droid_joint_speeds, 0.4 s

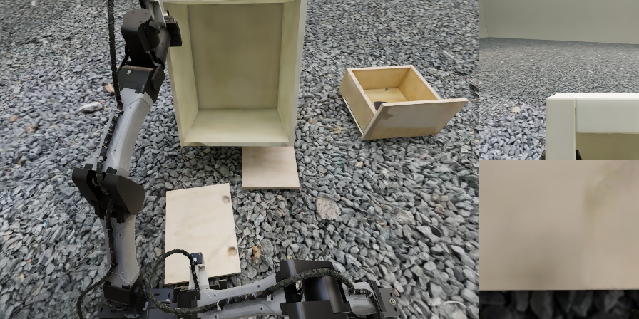R joints 96 128 96 -57 27 87, 34 123 15, 45 6 -89, 14 -99 1, 92. L joints -13 125 142 -12 -12 1, 617 210 483, 100 -1 8, -1 -100 1, 13. Camera -84 7 828, 57 1 -82, 0 -100 -2

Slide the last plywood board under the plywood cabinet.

[-0.12, 0.01, 0.02, 0.08, 0.11, -0.11, 0.00, 0.00, 0.00, 0.00, 0.00, 0.00, 0.00, 1.00]
